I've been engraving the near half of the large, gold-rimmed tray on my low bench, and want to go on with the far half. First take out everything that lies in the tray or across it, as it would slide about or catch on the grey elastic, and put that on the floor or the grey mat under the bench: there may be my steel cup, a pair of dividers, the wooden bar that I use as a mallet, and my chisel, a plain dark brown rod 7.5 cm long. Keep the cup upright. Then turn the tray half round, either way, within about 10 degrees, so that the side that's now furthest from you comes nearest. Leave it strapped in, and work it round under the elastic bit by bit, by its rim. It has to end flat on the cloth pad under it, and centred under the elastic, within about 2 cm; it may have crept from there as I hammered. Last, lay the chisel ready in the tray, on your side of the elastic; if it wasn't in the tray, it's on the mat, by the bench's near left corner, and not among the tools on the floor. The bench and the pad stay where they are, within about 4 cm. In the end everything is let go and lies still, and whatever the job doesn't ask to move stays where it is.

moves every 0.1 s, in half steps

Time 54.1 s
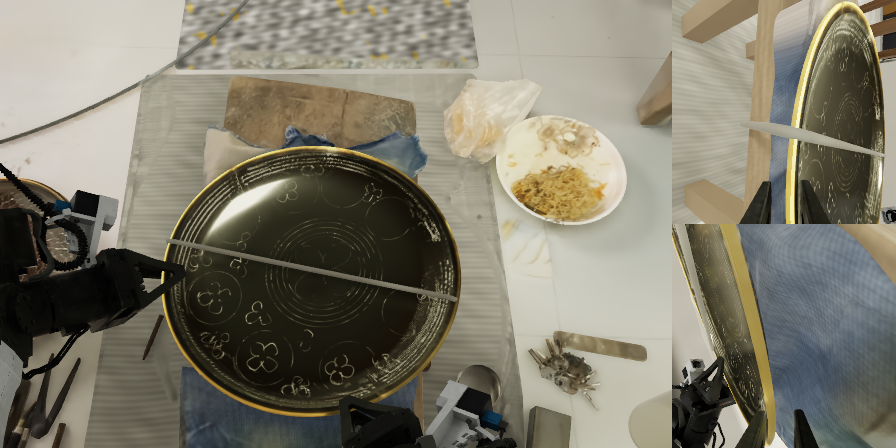C562 R501659280456556570521582447017 L454664321572553545559420500017

R507492522508518510500 L505486486487500483500
R505494518506514510500 L503490486485498485500
R503494518506512510500 L503490486485498485500
R503494516506512510500 L503490486483498485500
R501492514506508508486 L503490488485498485486
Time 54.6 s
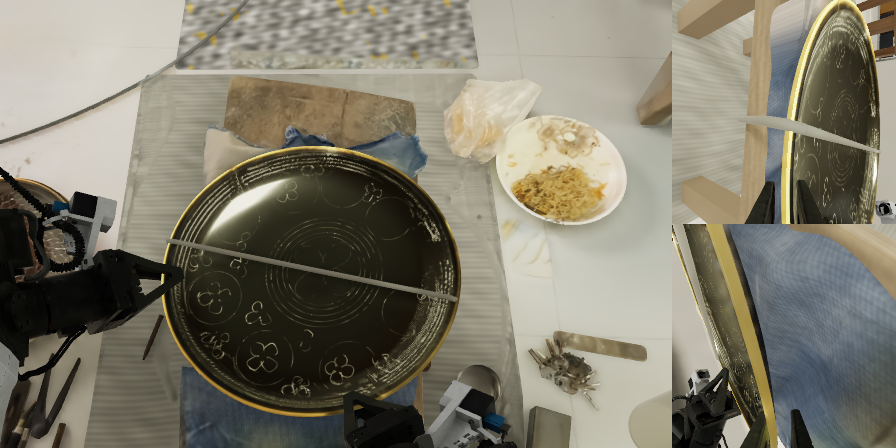C562 R502660281458555572518583447015 L454664320573553544558419501014

R500490510506506506486 L506492492489498487486
R500498504 L504500494492498492493
R500498504 L504498496498500498493
R502496504 L504498496500502498494
R521496511502488502496 L505498478500488498494
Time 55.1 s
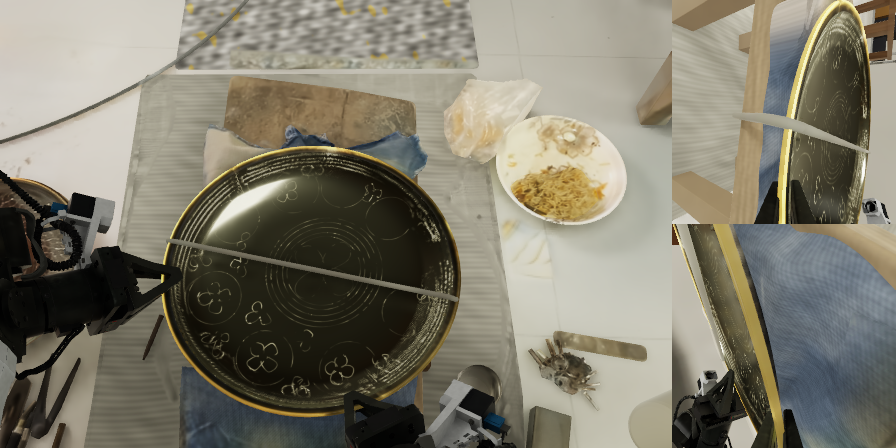C562 R502659282458553574515584448006 L454663320575551543554416506007

R537494518502472502496 L508498458500472498494
R547498524502458500496 L511498439500460500494
R547498524502452498496 L513498433500454504494
R545492528504452500496 L517500441502452506494
R544490532502452500496 L519500445502450506494
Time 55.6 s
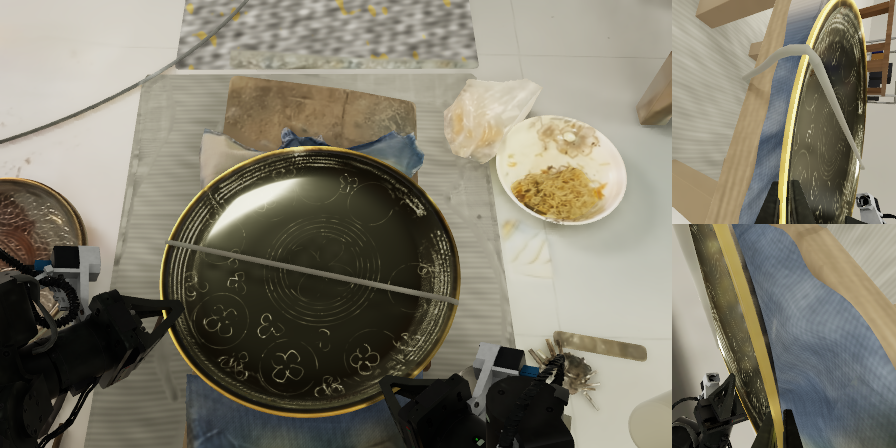C562 R512659286441552561527585454005 L456662309562551560549415521007

R542490538502450500496 L523502449502450506494
R538490540502448502496 L526502451502450504494
R530488539502448504496 L526504455502452504494
R524488533502454504496 L524504461502458504494
R515488523502460506496 L518502467504466504494
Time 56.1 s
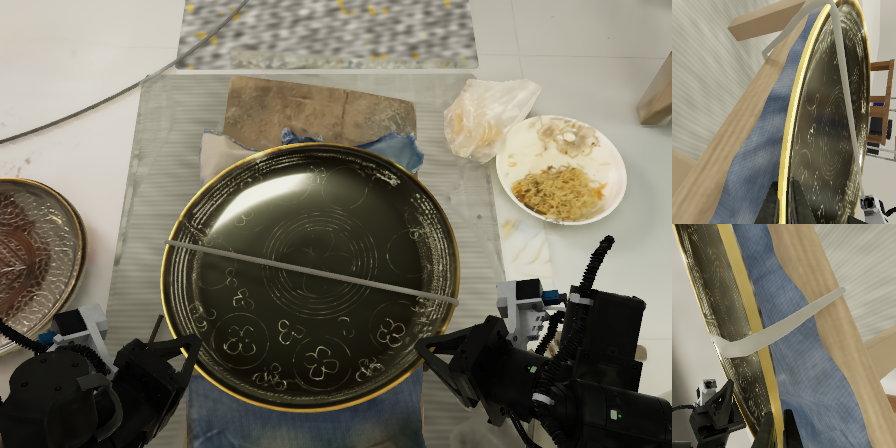C562 R522659296427554543541584463006 L461662300540553575542417536007

R504490508500472506496 L511504477504478504494
R502494504498478506496 L507504482504482504494
R502494504498480506496 L507504484504484506494
R502494506496478506496 L509504484504484506494
R500494508496478506496 L507504486506484506494
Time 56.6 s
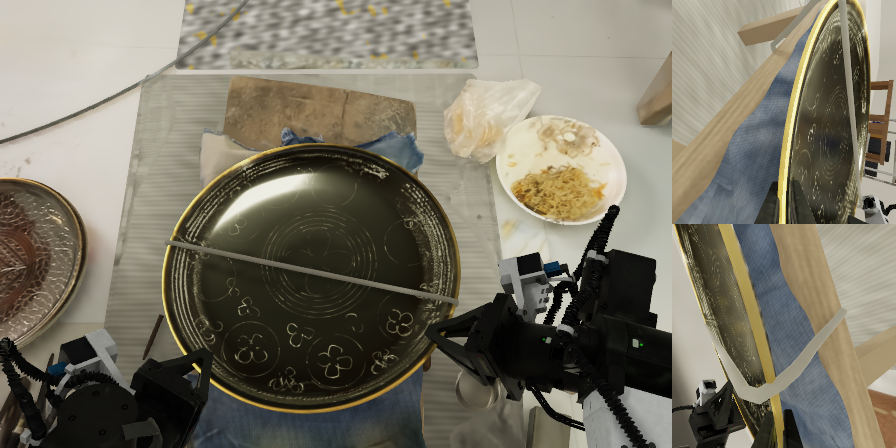C562 R525659299423554534545583468006 L464662296532553579537417541007

R498494508496478506496 L505504488506484506494
R498494506498480506496 L505502488506484508494
R498496504496482508496 L502502490506488508494
R496496500496486508496 L498502494506492508494
R494494498496490508496 L494500496506494508494
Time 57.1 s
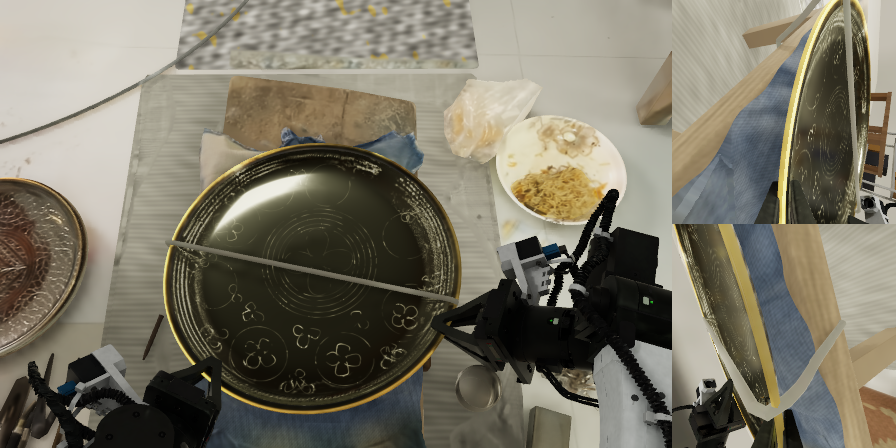C562 R526659301421555528547583471006 L466662294527553580534417544007

R492496496496492508496 L494500498506496508494
R492496496498494506496 L494500498506498508494
R492494496498494506496 L494500498506498508494
R492494496496494506496 L494500498506498508494
R494494496498494506496 L494500498506498508494
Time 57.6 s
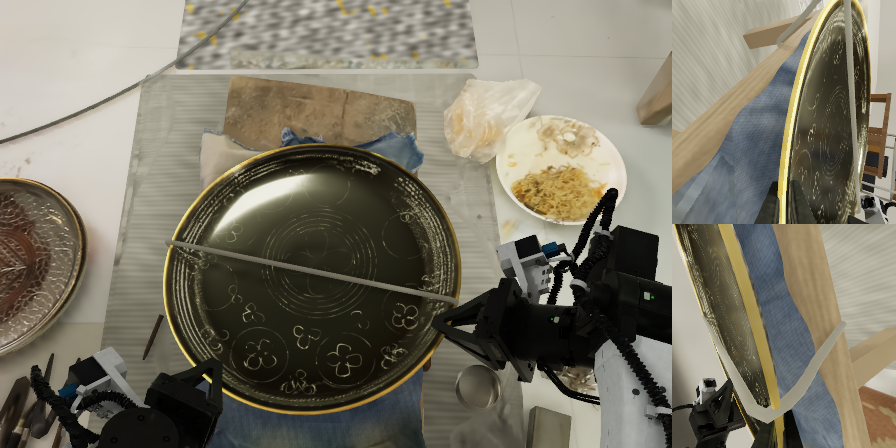C562 R526659301421554527548583472006 L467662294526553581534417544007

R494494496498496506496 L494500500504500508494
R494496496498498506496 L494500502504500508494
R494494496 L494500502504500508494
R494494496 L494500502504500508494
R494496496 L494500502504500508494
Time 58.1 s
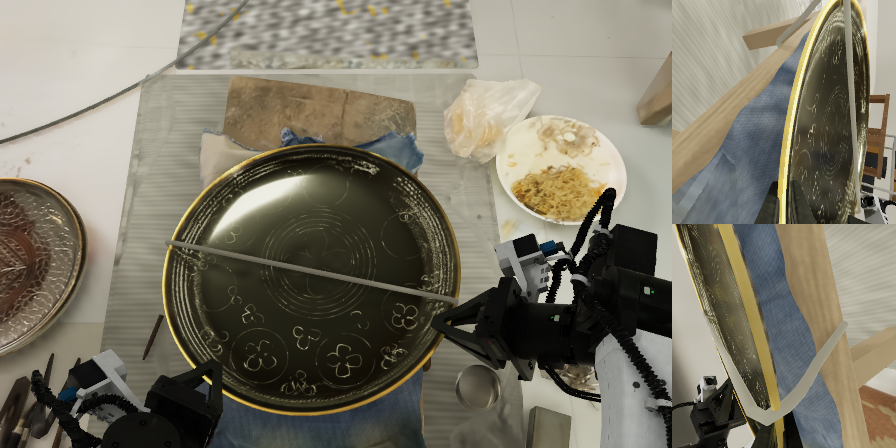C562 R526659301420554526547584473006 L467662293526552581534416543007

R496496496 L494500502502500508494
R496496496 L494500502502500508494
R496496496 L494500502502500508494
R496496498 L494500502502500506494
R496496498 L496500502502500506494
R496496498 L496502502
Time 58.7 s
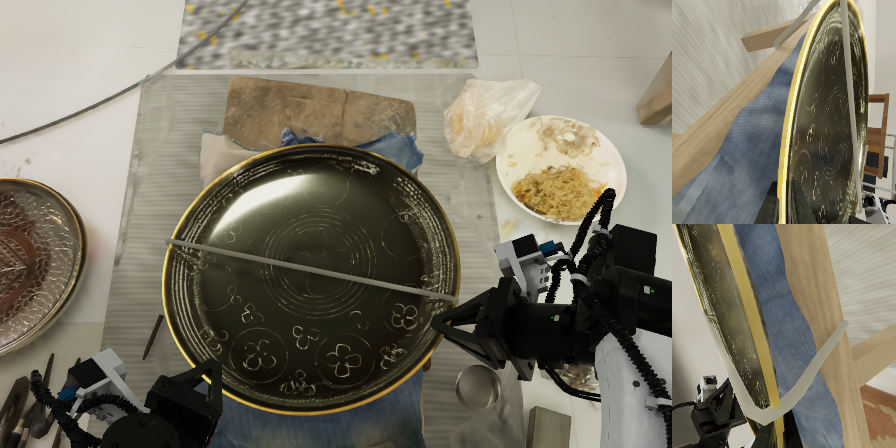C562 R526659301419553526547584473006 L466662294525551582535416542007

R496496498 L496502502
R496496498 L496502502
R496496498 L496502500
R498496498
R498496498
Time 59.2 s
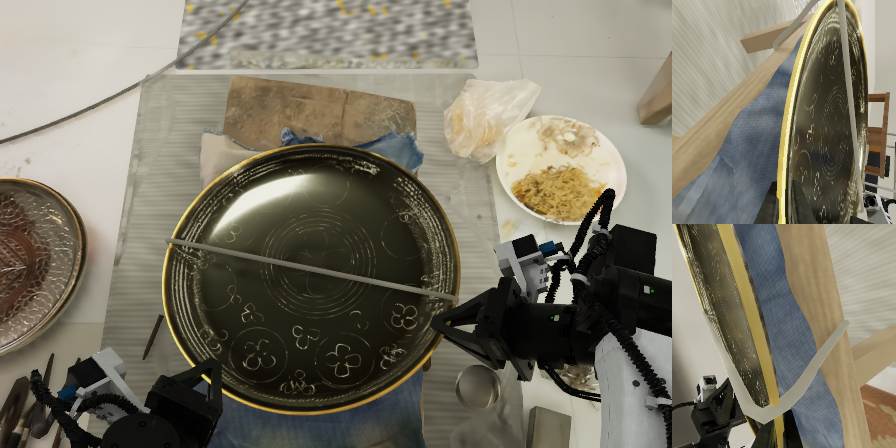C562 R526659301419553525547584472005 L466662294525551582536416541007

R498496498
R498496498
R498496498
R498496498500500502520 L498502500498500500517
R498496498500500502520 L498502500498500500517
R500498500500500500515 L504498500498498492514
R504502502 L514492501497496478500
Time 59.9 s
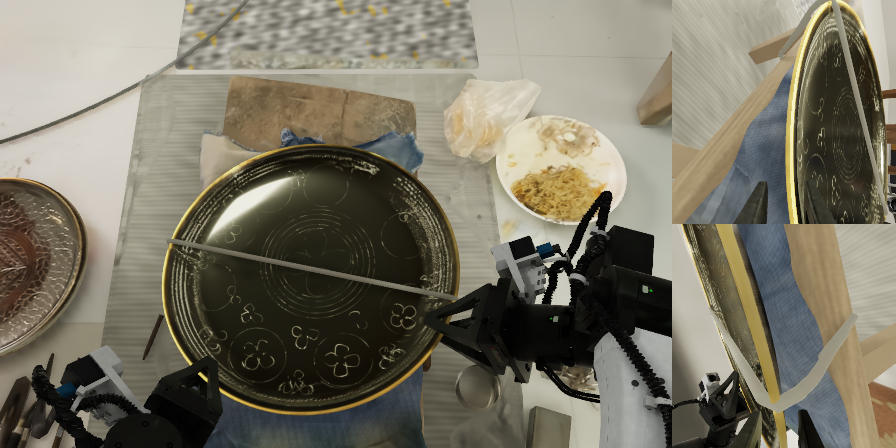C562 R525658300418551525545585472024 L464663293520553582548421539023

R506504504 L516490503497494474500
R506504504 L516490501497494472500
R539486488509508490507 L483474479497498476508
R575470472515516483507 L452458454497500480508
R587464472527514473505 L419466476496510496505
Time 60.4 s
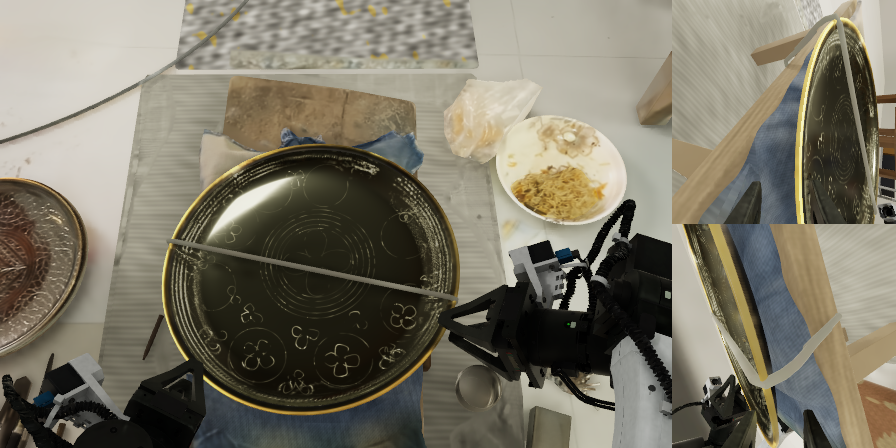C562 R531657300420552531544585470030 L458660291520552583542419540031

R579462474536506460500 L412480506493526512500
R557470479538492452500 L422508536487542525500
R551478487536488450500 L452522544483562529500
R554484493532488450500 L472518549489574527500
R556486495532488450500 L473508551499572528500
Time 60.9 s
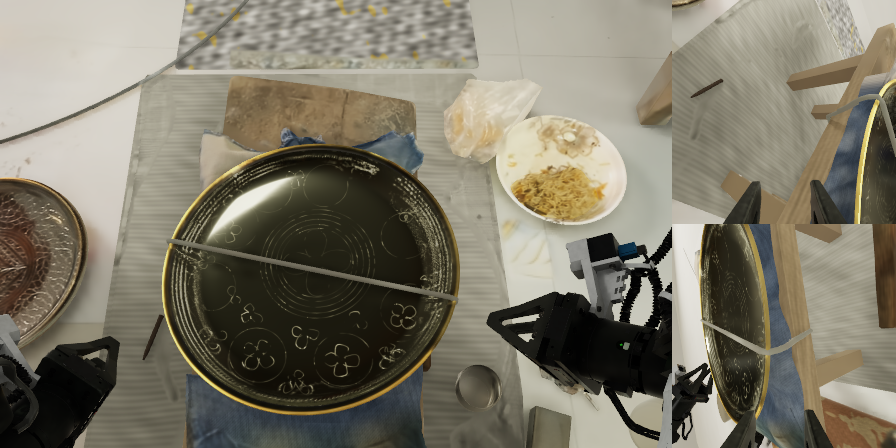C562 R542652298432560542561578487031 L434665299519566573560434544031

R546488494524486459500 L469510552503564530500
R538490492516484467500 L469520552504558532500
R526496493509488478500 L475532551504554532500
R518504493503492486500 L475546553504548532500
R511510489496496490500 L481560555506544532500
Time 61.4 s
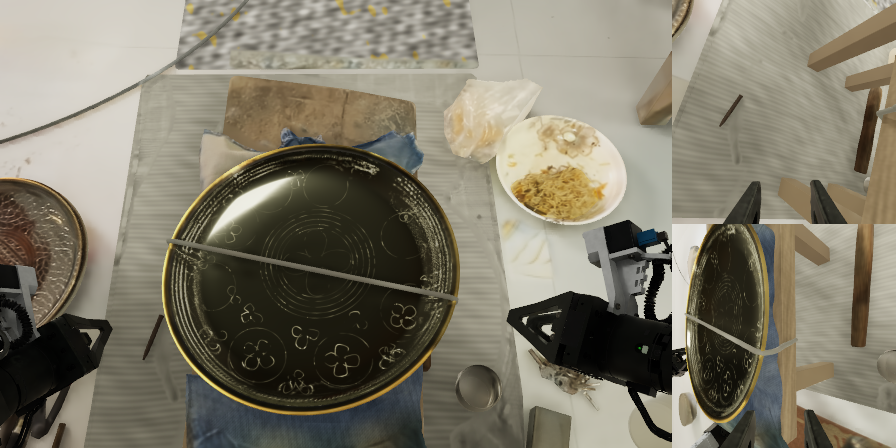C562 R547649299438564545571570500031 L427677308528575560584451523031

R511508489496496492500 L483566561508540534500
R509508490494498492500 L489584561506538536500
R509508490494498494500 L495604556500536536500
R505506490494500496500 L498612550498536538500
R504502490 L494612546500534538500
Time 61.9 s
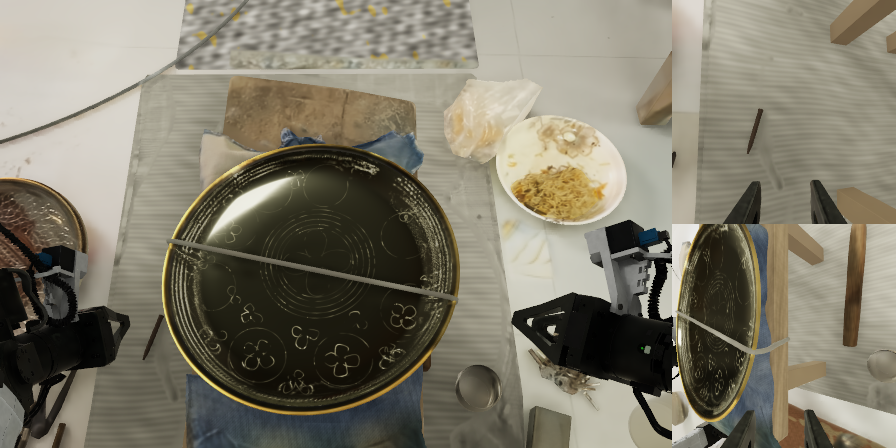C562 R548650299440566544574567500031 L426696316525582552596471499031

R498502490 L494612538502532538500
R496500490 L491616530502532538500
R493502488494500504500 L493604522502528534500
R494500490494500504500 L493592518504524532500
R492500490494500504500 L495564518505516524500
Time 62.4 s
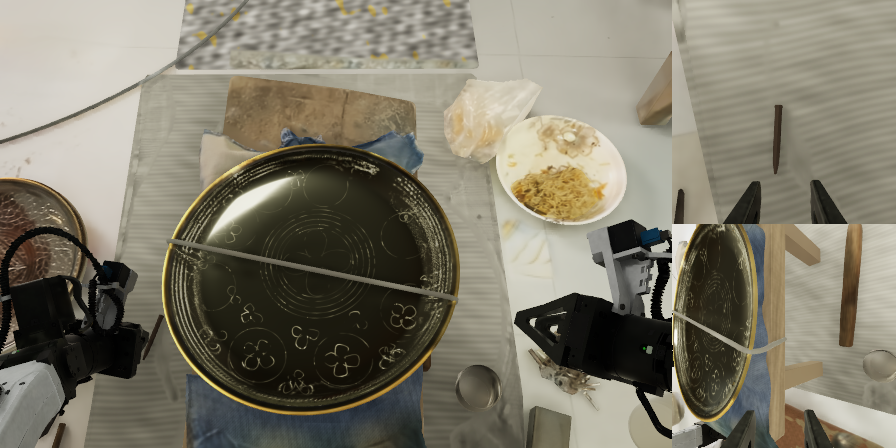C562 R549650299441567544575566501031 L425717318517588545597493477031

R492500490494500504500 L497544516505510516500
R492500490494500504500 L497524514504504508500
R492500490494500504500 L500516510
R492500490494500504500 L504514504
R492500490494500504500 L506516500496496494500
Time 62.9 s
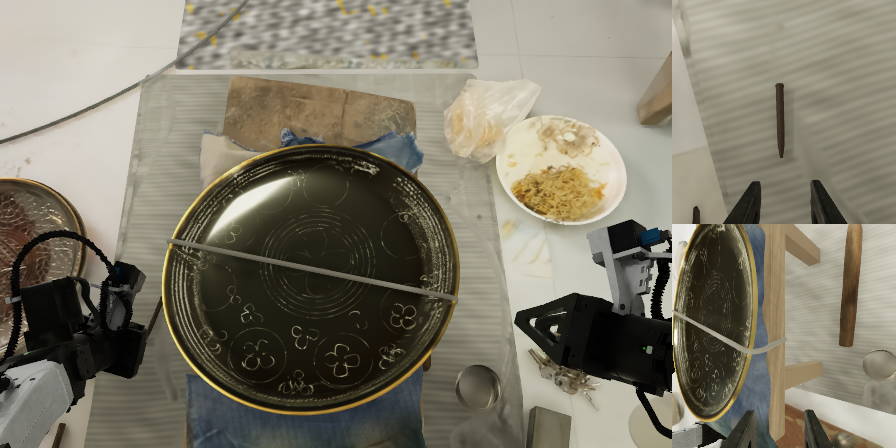C562 R549650299441567544575566501031 L424719321512587547596502472031

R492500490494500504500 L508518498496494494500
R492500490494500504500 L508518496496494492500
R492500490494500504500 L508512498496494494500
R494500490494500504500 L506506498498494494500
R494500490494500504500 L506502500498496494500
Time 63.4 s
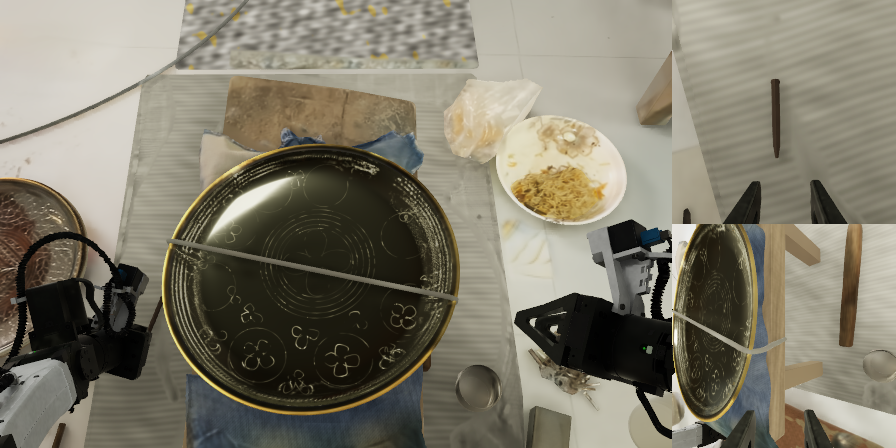C562 R549650299441567544575566501031 L424721320513588546596500473031

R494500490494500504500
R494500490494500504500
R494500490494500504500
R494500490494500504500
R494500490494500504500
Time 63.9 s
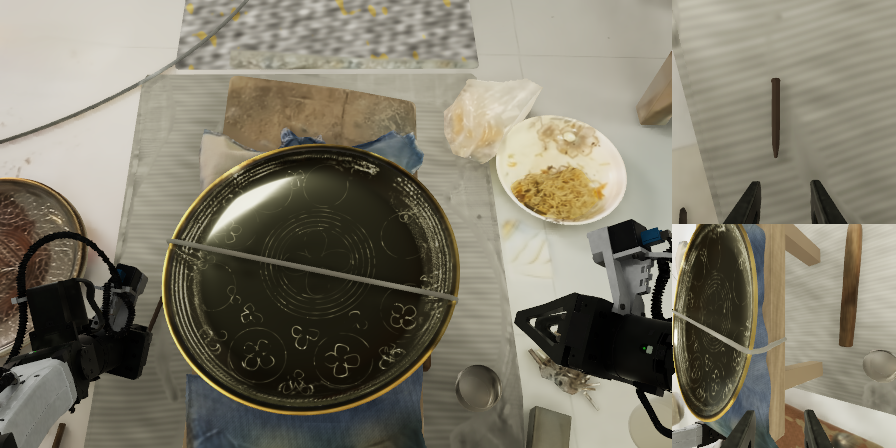C562 R549650299441567545575566501031 L425721320513588545597499474031

R493502488494500504500 L501514526500500500500
R491502488494500504500 L503530552500498500500
R491502488494500504500 L501528558
R491502488494500504500 L495508562508496504500
R493502488494500504500 L489494559512496505500
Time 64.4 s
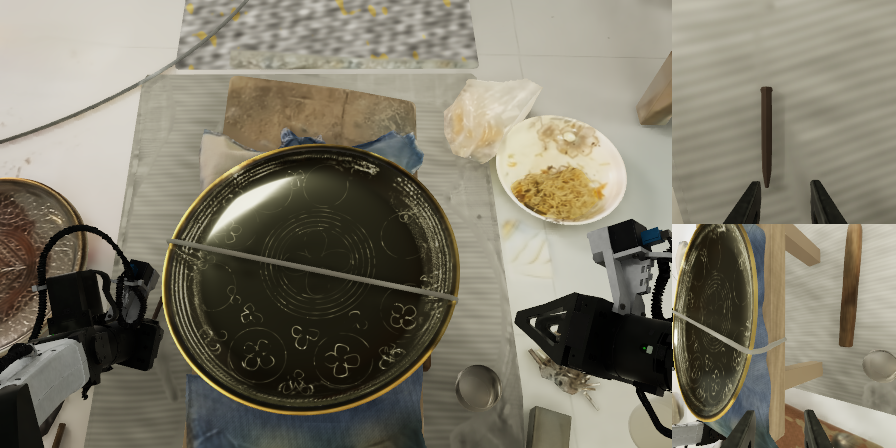C562 R549650299441567545575566501031 L427729325516590542597495474031

R493502488494500504500 L489508555512496505500
R492502490494500504500 L490530547508496506500
R491502488494500504500 L492534538506498506500
R492502490494500504500 L492526536508498506500
R493502488494500504500 L488506539510498507500
